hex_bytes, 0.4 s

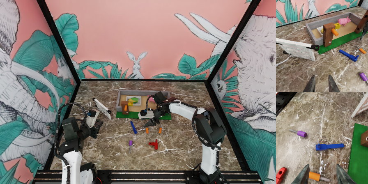R 42 792 399, -73 65 -22, -29 0 96, 48. L -212 705 359, 44 48 76, 87 -3 -49, 23. Camera 884, 0 77 64, 100 -1 0

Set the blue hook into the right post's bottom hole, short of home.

7DF8438EE8728007A577182F7B67B585B7F47F2BC1
